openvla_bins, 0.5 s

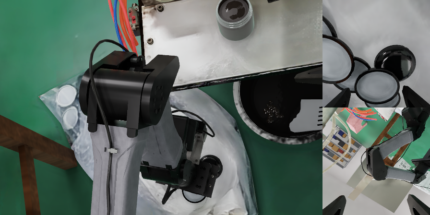R 147 -79 485, -79 18 59, 39 88 26, 92. L 71 155 992, 28 22 93, 92 20 -32, 79. Camera 1013, -25 -30 -92

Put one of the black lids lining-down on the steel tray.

128 128 128 128 128 128 255 128 128 128 128 129 128 216
